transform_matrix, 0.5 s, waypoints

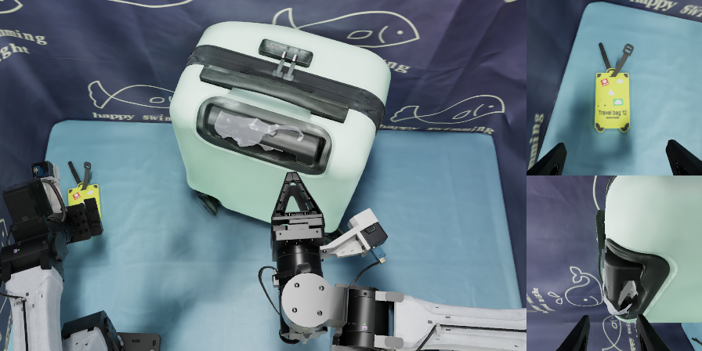R 190 -21 400, 100 9 -1, 0 0 -100, 44. L 236 386 124, 56 14 -81, 25 -97 0, 88. Camera -79 10 1061, 40 1 -92, 3 -100 0
right matrix: 0.089 -0.005 0.996 0.190 -0.996 -0.005 0.089 -0.021 0.004 -1.000 -0.005 0.400; gripper: 0.044
left matrix: 0.789 0.249 0.562 0.236 0.202 -0.969 0.145 0.386 0.580 -0.001 -0.815 0.124; gripper: 0.088

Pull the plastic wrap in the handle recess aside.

right matrix: 0.004 -0.006 1.000 0.209 -1.000 -0.013 0.004 -0.013 0.013 -1.000 -0.006 0.400; gripper: 0.042
left matrix: 0.790 0.249 0.560 0.236 0.203 -0.969 0.144 0.387 0.578 -0.001 -0.816 0.123; gripper: 0.089
